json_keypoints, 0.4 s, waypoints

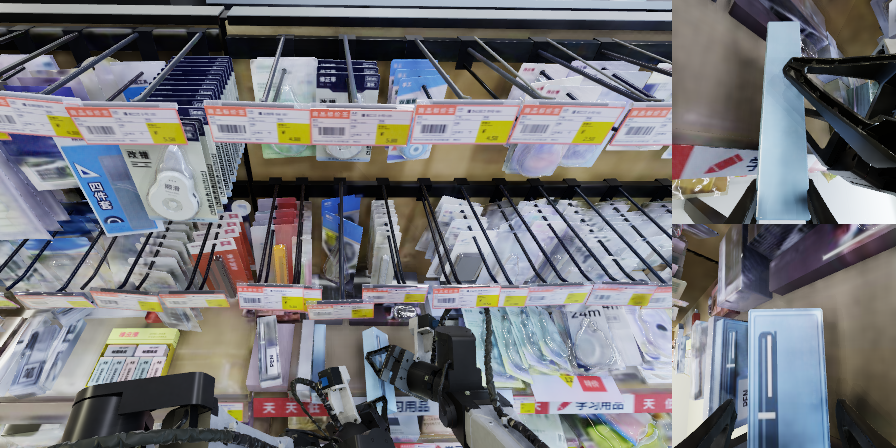R 229 -135 56, 57 56 -59, -4 -70 -71, 73. L 152 -110 58, 72 -49 -49, -2 -72 69, 31. Camera -94 -14 749, 72 -5 -69, -5 -100 1
{"right": {"points": [159.9, -202.2, 127.1, 230.8, -102.0, 88.7, 226.6, -167.0, 23.0]}, "left": {"points": [65.1, -50.6, 117.0, 151.0, -128.0, 75.8, 152.2, -91.2, 40.8]}}

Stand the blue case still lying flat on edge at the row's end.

{"right": {"points": [147.3, -223.5, 147.6, 218.6, -122.5, 111.5, 216.3, -187.9, 44.8]}, "left": {"points": [64.1, -26.0, 120.5, 150.8, -91.2, 65.7, 151.8, -59.4, 43.2]}}
